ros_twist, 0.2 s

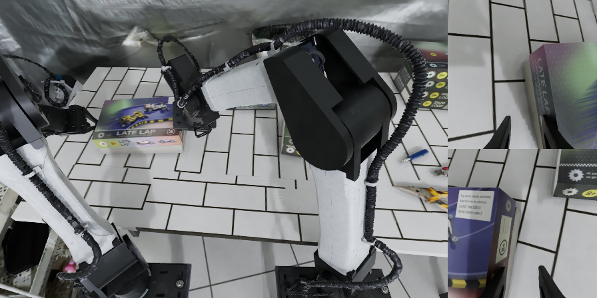R 384 115 66, 55 25 -79, 19 -97 -17, 34. L 376 391 59, 58 -31 -76, -14 -95 28, 33. Camera -107 3 549, 63 3 -77, 3 -100 -2

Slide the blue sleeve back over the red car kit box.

right_twist: {linear: {x: 0.014, y: -0.006, z: -0.023}, angular: {x: 0.12, y: 0.21, z: -0.01}}
right_gripper: {position: 0.034}
left_twist: {linear: {x: -0.004, y: -0.023, z: -0.017}, angular: {x: 0.06, y: 0.27, z: -0.02}}
left_gripper: {position: 0.034}
